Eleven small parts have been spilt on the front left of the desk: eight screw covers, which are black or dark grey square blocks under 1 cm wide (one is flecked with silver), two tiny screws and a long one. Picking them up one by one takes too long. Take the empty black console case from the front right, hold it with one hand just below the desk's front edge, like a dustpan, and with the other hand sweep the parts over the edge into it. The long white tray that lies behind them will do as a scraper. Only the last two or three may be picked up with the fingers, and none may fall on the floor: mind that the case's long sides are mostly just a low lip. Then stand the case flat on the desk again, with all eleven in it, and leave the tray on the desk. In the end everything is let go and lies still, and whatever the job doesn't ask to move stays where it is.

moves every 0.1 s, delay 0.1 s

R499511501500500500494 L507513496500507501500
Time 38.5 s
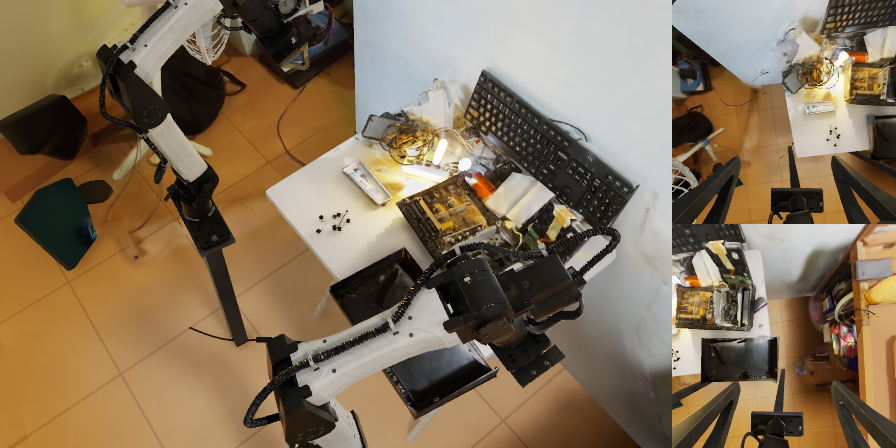C555 R566710345543586528549504413094 L480707498543586527548504412094

R497523502500500500494 L515525492501515501500
R497522503 L516526492501516501500
R497518504501500496493 L522522490503520497492
R500514505502501494493 L526519490505523495492
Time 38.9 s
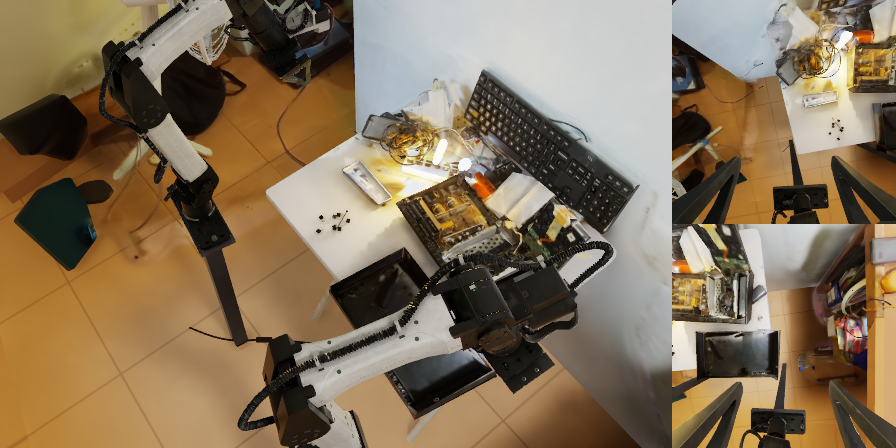C555 R564720345538589527550505413086 L482718496539590520538504408091

R500513504501502494500 L523516490504521495495
R501515505501502495494 L525516489504523494495
R502518505502502494494 L528518488504524494500
R502515503502503495500 L525517489503521495500
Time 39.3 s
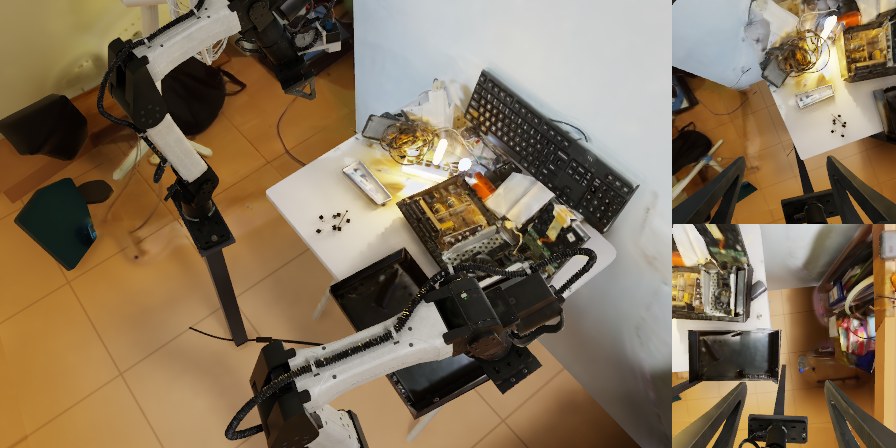C555 R562728346538589526550504413078 L488727493542590513520505402082

R502516504502503495493 L526521488503523495500
R503516505502503494493 L528525489503524496500
R502515504502502495500 L525524489502522497500
R502516504502502495493 L527527489501523497492
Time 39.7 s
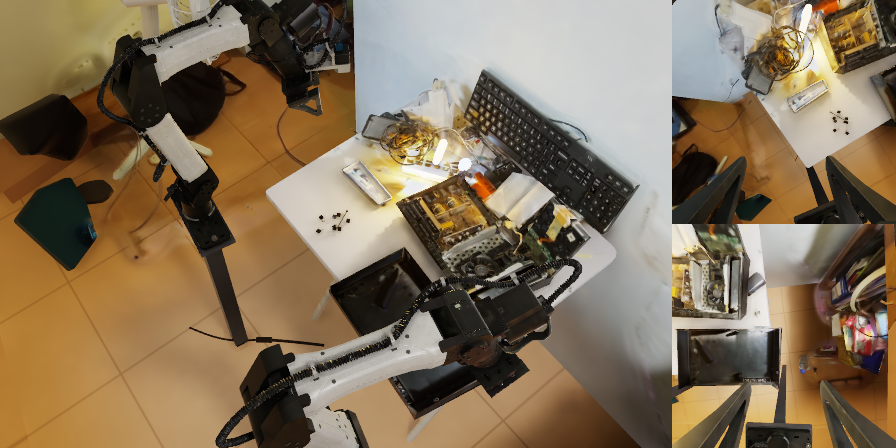C555 R561737347537589525549504413071 L493736490544590506500506400082

R503517505502502494494 L528527488501524496492
R502515505502502494500 L525524489501521497500
R502516505502503495493 L525527487501523497500
R504517505502503494493 L527528486501525497500
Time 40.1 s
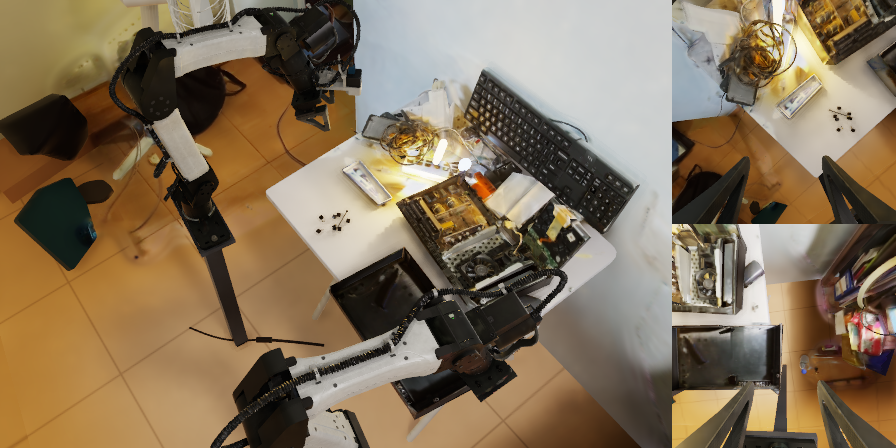C555 R560745348538589525549503413063 L499744488544590498482507402075

R503514504502503495500 L523524487501522497500
R502517504502503495494 L524528486500523497492
R504518505502503494494 L524529485500524497492
R503515505502502494500 L522526486500521497500
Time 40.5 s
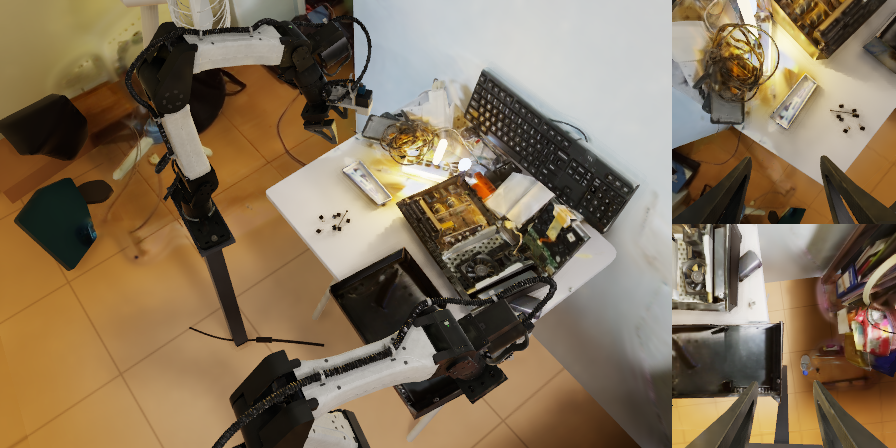C555 R558753348538589524548503413054 L505754485542590491463508408068

R503516505502502495493 L522530484499523498495
R505517506502503494493 L523531484499524498500
R504515505502503495500 L520526485499521498500
R504516505502503495494 L521526485499522498500
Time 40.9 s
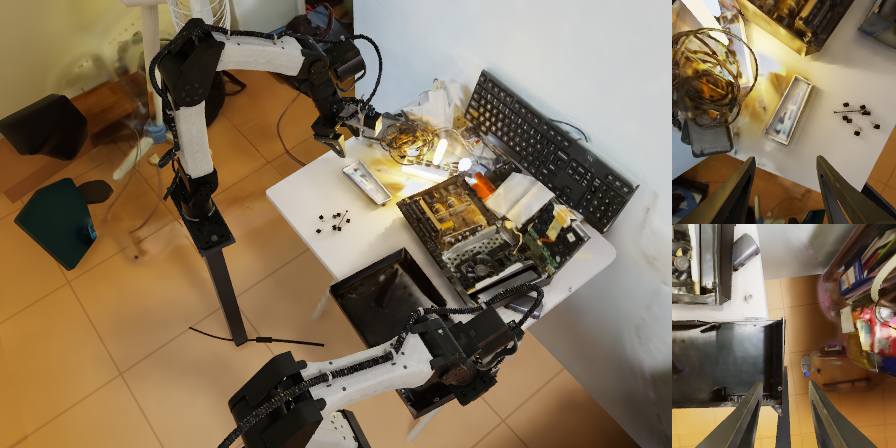C555 R557762349538590523548502412048 L510765482536592482445506417063

R506515505502503495494 L522520486500522496500
R504517505502502495500 L523520487499521496500
R505511504502502496500 L519511489499516496500
R505509504502502496493 L518507491499514495492
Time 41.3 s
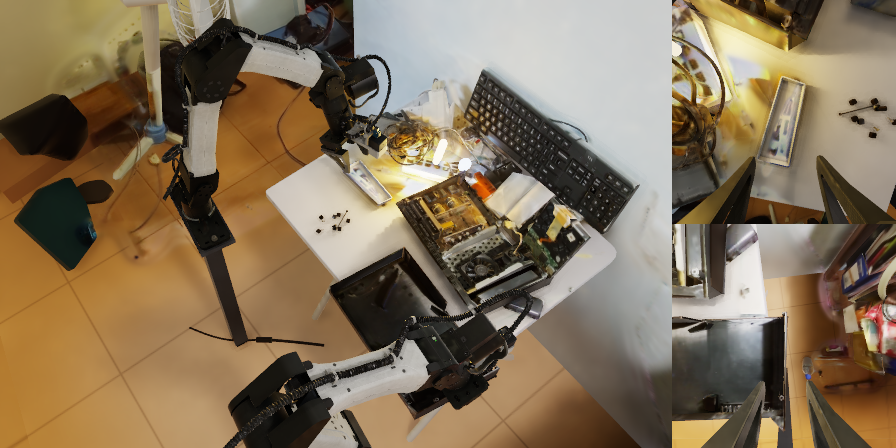C555 R556768350539589523548502412043 L514774479531592477432505427063

R506507504501502497493 L517505491499513496492
R503510503501502498500 L517507490498512497500
R503509503 L514508490498511498500
R502508502501502498500 L512506490497510498500
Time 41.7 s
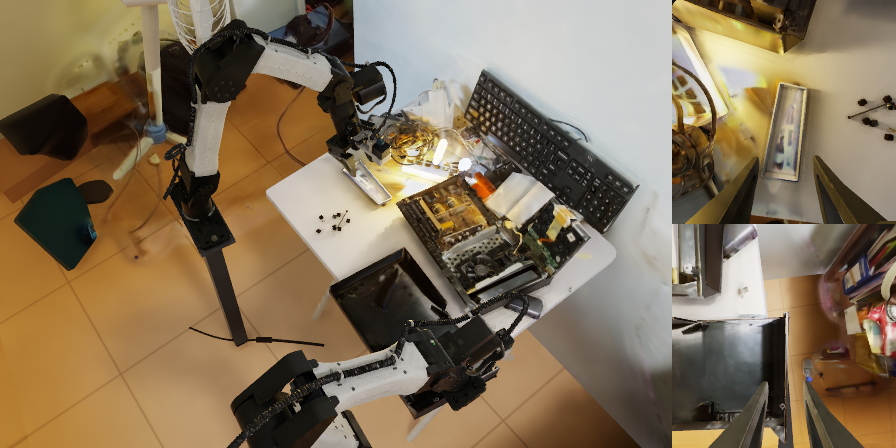C555 R557771350540588524548502412036 L517777478530592475425507434056

R503506503501502498500 L511504491497509497500
R503506502500502498500 L512503491497509497500
R503507502 L511504490497509498500
R502507501 L511503490497508498500
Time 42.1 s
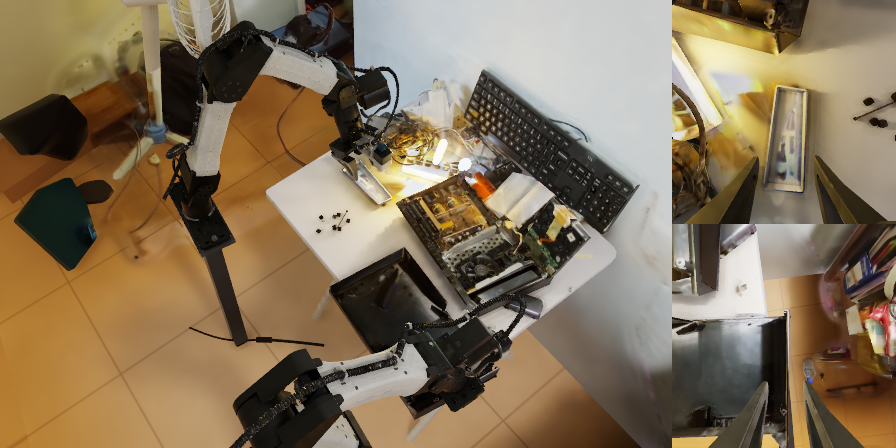C555 R557773351541588524548502412036 L518779477529592474421507439056

R502504501 L508502491497506498500
R502502501 L506500492497505498500
R502500501 L506498492497504498500
R502501501 L505498492496504499500
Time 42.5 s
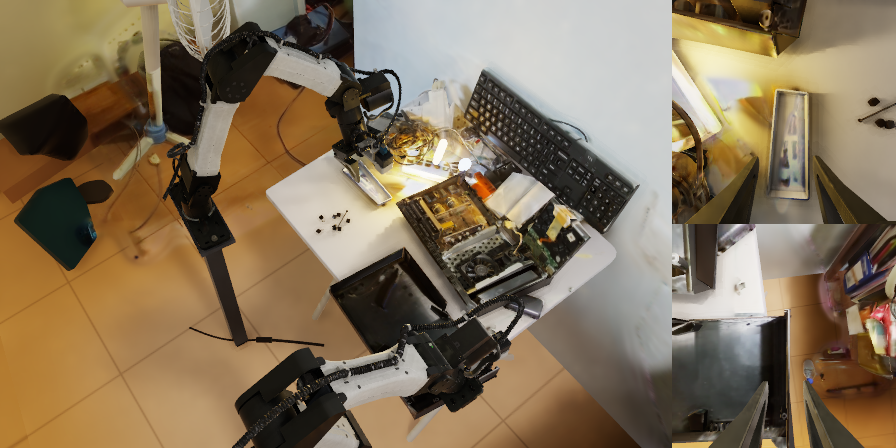C555 R557774351541588523547501412036 L519780477529592473420508441056

L505498492496503499500
L505498492496503499500
L503499493497502499500
L502500495
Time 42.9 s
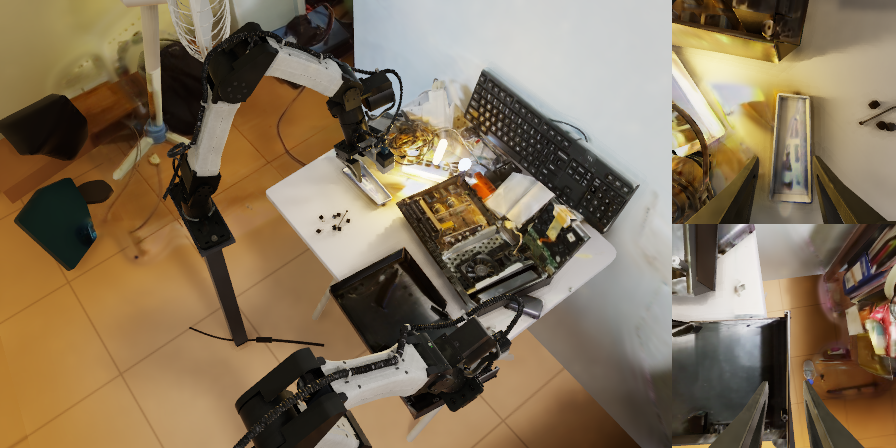C555 R557774351542588523547501412036 L520780476530591471419508442056

L500500497
hold
hold
hold
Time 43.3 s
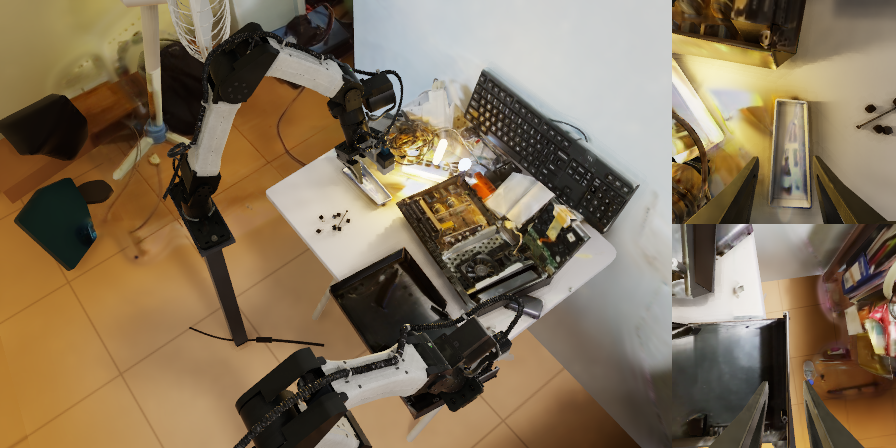C555 R557774351542588523546501411036 L521780475530591470418508443056

hold
R498506496500499500500 L498503499
R497513493500498500500 L496507497500501500500
R497517494 L496510497
R501514498501497499500 L495513497
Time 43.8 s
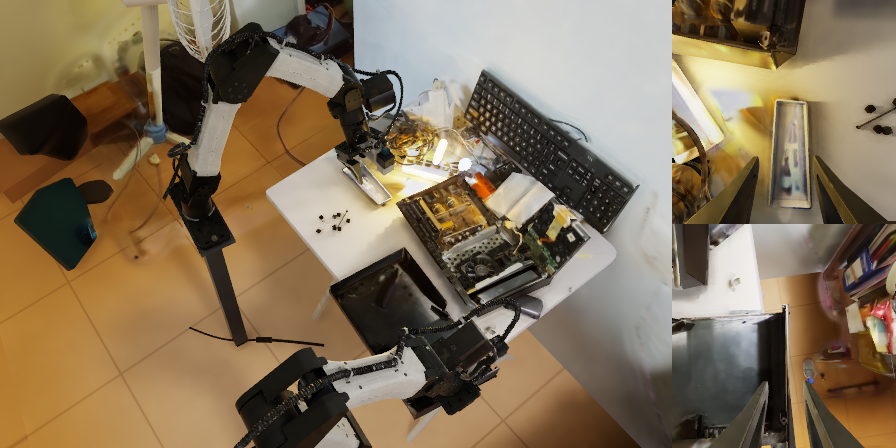C555 R555778349541589522546501411036 L521780475530590470418508443056

R504510502502497498500 L494514497
R505504503502497498500 L494512497
R504503503502497498500 L494511497
R504503503502497498500 L495511498
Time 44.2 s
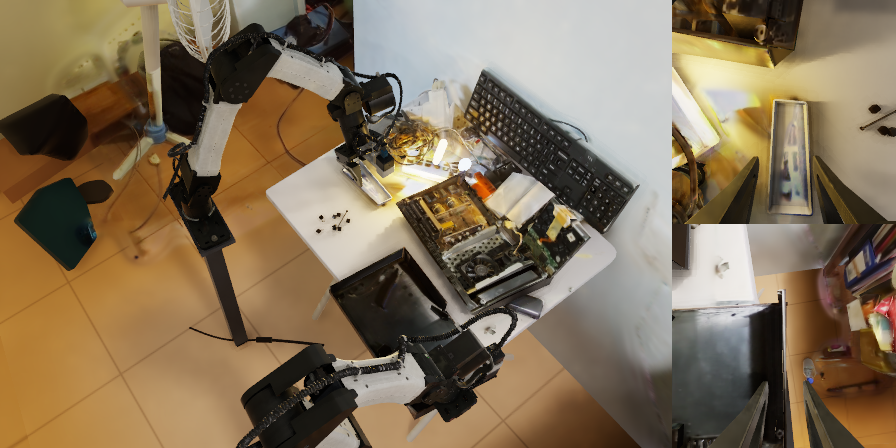C555 R556781349542588522546500411036 L521781475530590470418508443056

R502506502501497499500 L494512498
R502508502 L494513497
R502507502 L493513497
R503504503 L494511497
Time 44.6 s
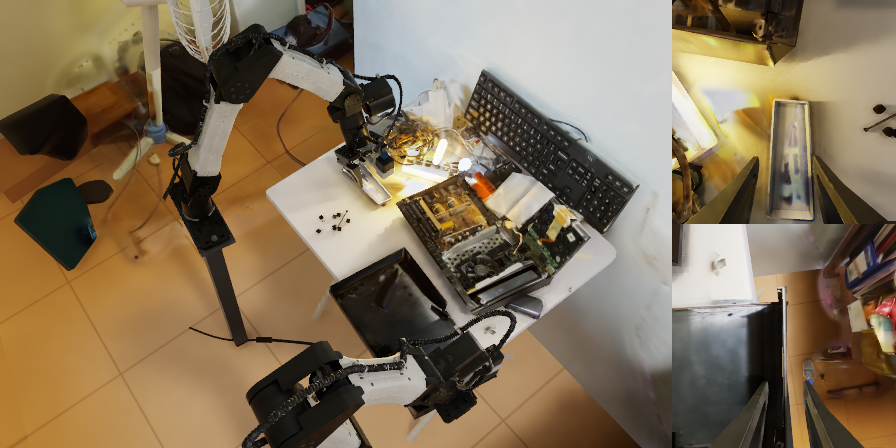C555 R556784349542588522546500411036 L521783475530590470418509443056

R503500503 L494509497
R503498503 L494508497
R502498502 L493508497
R501498502 L493508497
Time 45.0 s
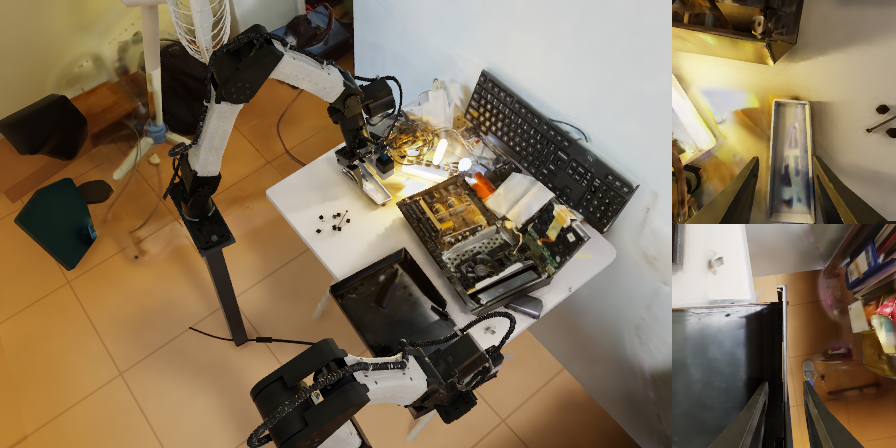C555 R556785349542588522546500411036 L521783475531590470418509443056

R500499501 L494507498
R500499501 L493507499
L493507500
R500499502 L493507500
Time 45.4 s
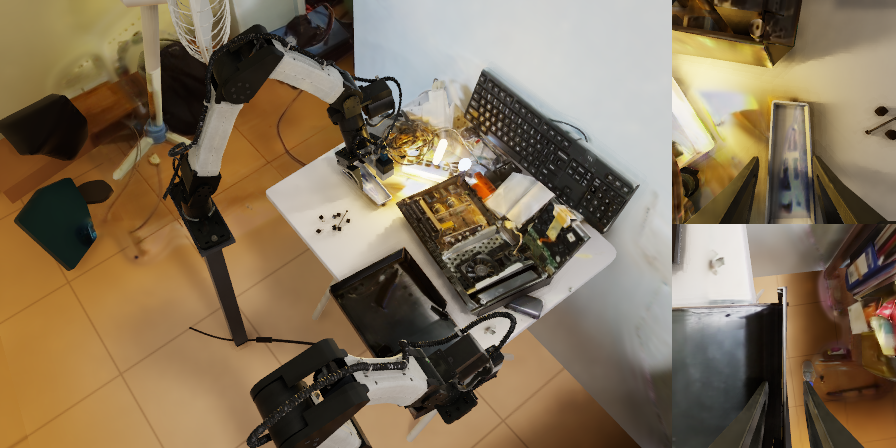C555 R556785349542588523548500412036 L521783474531590469418509443056

L493507500501499503500
L493507500501500503500
L493507500501500503500
L493507500501499503500
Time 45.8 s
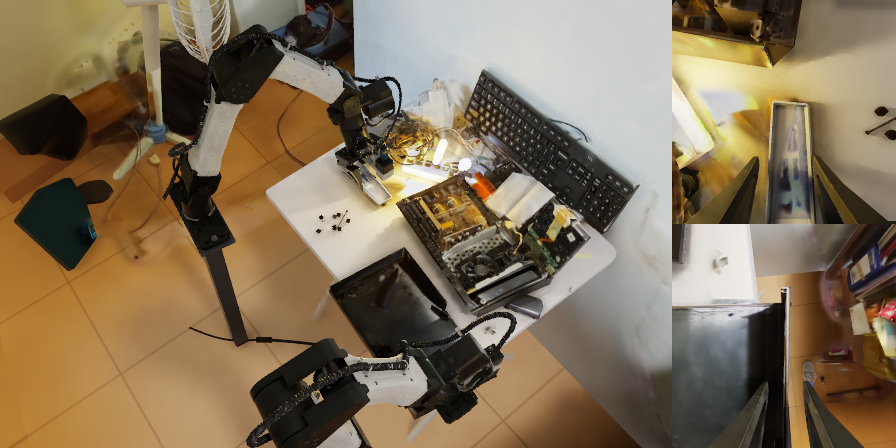C555 R556785350542588524549501413036 L521783474531590469418509443056

L494500500501499503500
L496494501501499503500
L495493500501499503506
L494493500501499502506
L494496500
L495498500
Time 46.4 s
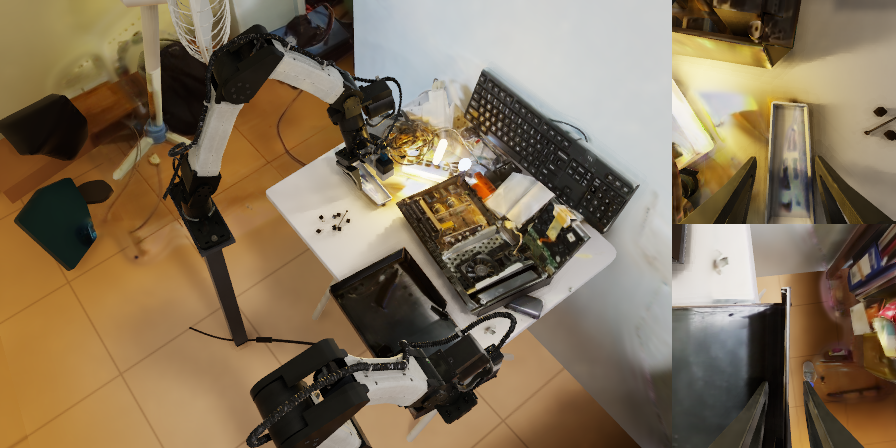C555 R556785350542588524549501413036 L521783474531590469418509444061

L495501501
L495503501
L495505501
L496506501
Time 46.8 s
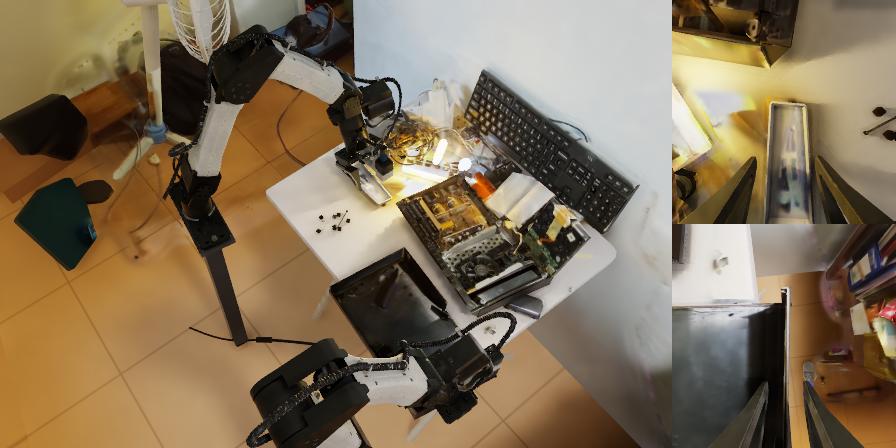C555 R556785350542588524549501413036 L520784474530590468418508444061

L496505502
L497504502
L498503502
L498503502
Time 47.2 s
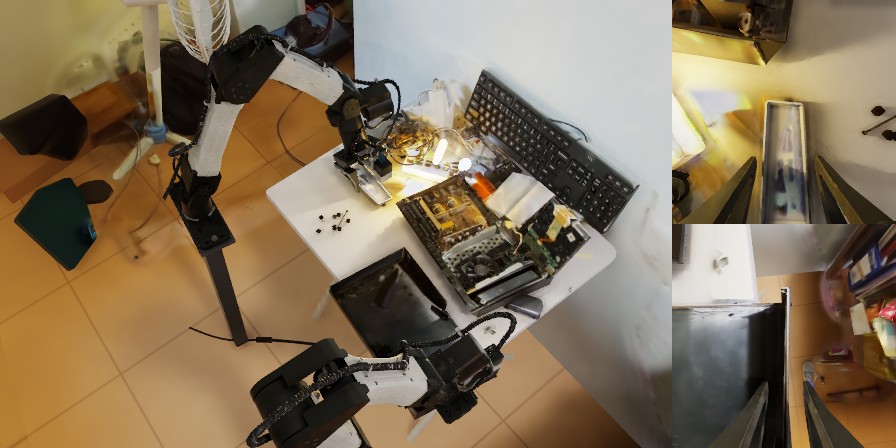C555 R556785350542588524549501413036 L520785473530590468418507444061

L497503502
L497503502
L497502502
L499501502
L499501502
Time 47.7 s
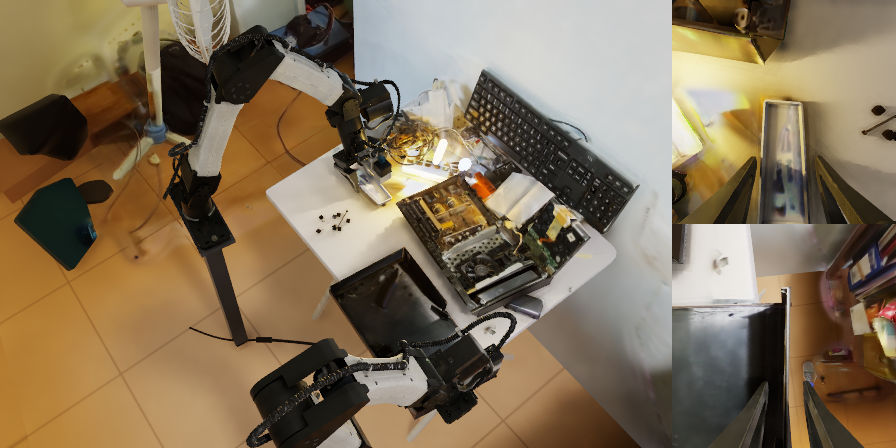C555 R556785350542588524549501413036 L519785473529590469418507444061

L499500502
hold
hold
hold
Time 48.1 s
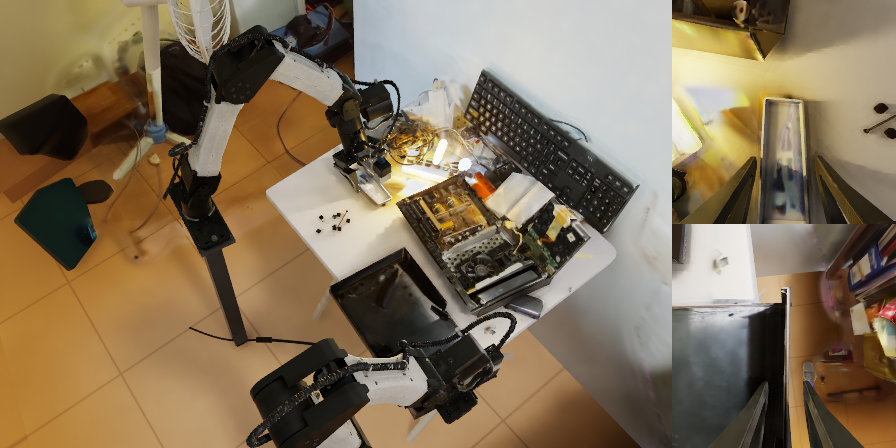C555 R556785350542588524549501413036 L519785474529591470418507444061

hold
R500499500501500500463 L500499500500500500466
R500499500501500500463 L500500500500500500466
R500499500500500500486 L500499500500500500483
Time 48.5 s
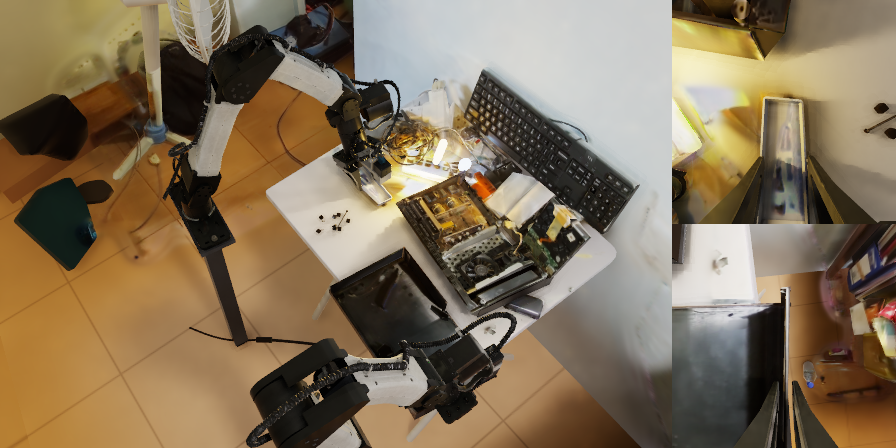C555 R556784350542588524548502412003 L519785474529591470418507443044

L500499500500500500485
L500499500500500500485
L501499500500500500485
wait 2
R493489502500500500498 L496497496
R487478505501500501498 L490494492
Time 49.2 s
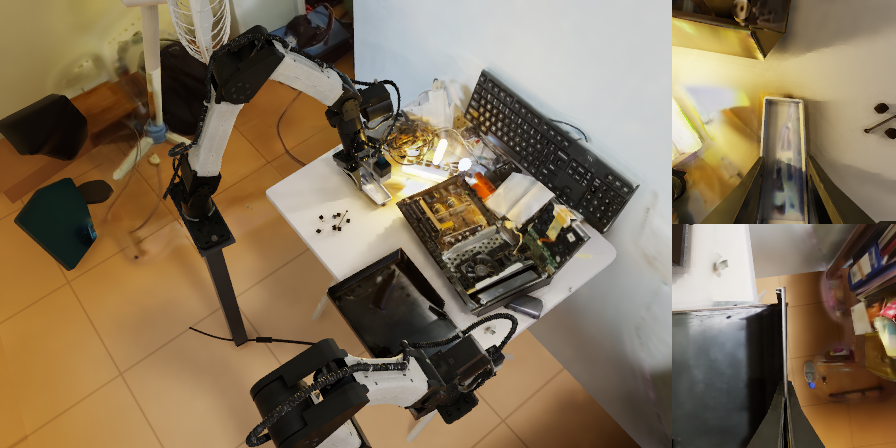C555 R556784350542588524548501412003 L519785474529591470418507443044

R475479513502499501498 L489493486
R468485521502499502498 L489493480
R464494524503501504498 L493492480
R463499522502504505498 L496493480500501500490
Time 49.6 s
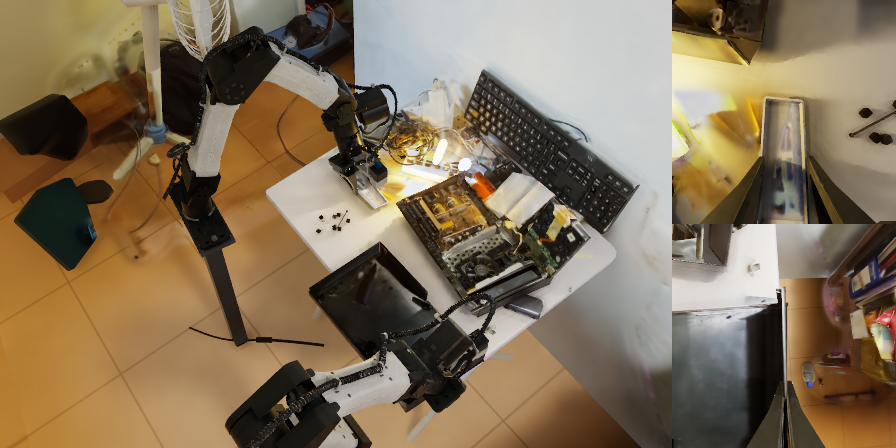C555 R547778356542587527556499417003 L516785469528591469418507444044

R463500520502507504498 L499493481
R465500519503508503498 L501493481
R466499519504509502498 L500495484500500500490
R467498519504510502498 L500496488
